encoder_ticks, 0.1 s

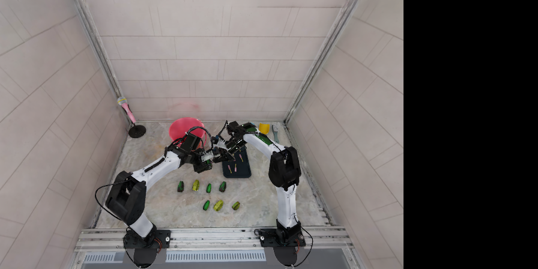R joints 24 123 105 -73 -54 -64, 324 -15 149, -33 74 -59, -92 -11 37, 5. L joints -32 93 68 -31 22 40, 312 26 147, 24 -61 -76, 97 21 13, 61. Camera -127 66 892, 65 -1 -76, -1 -100 0
2316,3446,3248,1213,1435,1324,5,1679,3102,2826,1698,2301,2501,61

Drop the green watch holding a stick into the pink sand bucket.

2332,3442,3239,1217,1438,1331,0,1665,3103,2826,1695,2302,2497,50
